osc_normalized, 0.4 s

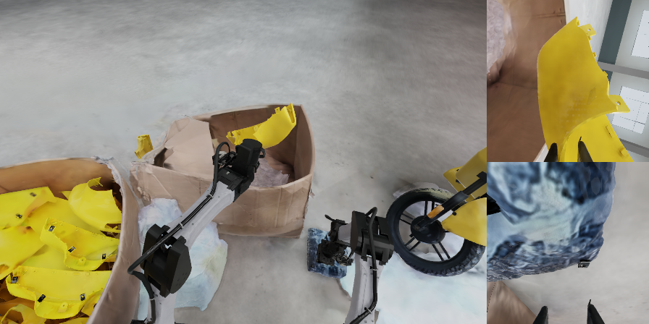R 365 -307 111, 2 22 -98, -97 24 3, 27. L 549 42 618, 94 0 -34, 34 11 93, 14. Camera -41 24 1194, 67 4 -74, 6 -100 0

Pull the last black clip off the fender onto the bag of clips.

[-0.004, 0.010, -0.011, -0.014, 0.019, -0.031, 0.39, 0.089, 0.022, 0.007, -0.005, -0.021, 0.030, 1.00]
